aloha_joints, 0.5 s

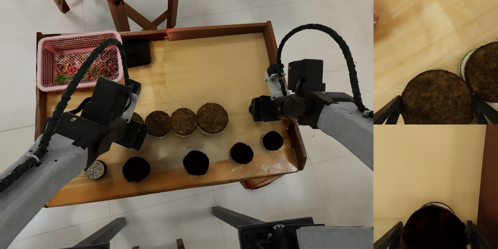R joints -5 99 55 -27 -2 -7, 357 -292 30, 33 1 -94, 4 -100 1, 80. L joints -26 97 57 -29 1 2, 328 106 50, 32 -17 -93, -47 -88 0, 92. Camera 159 21 636, 26 -12 -96, -10 -99 10
[-0.459, 1.696, 0.999, -0.504, 0.011, 0.030, 0.99, -0.080, 1.727, 0.956, -0.468, -0.034, -0.117, 0.86]

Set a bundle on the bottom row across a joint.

[-0.455, 1.578, 1.024, -0.602, 0.014, 0.033, 1.00, -0.080, 1.727, 0.954, -0.467, -0.033, -0.118, 0.28]
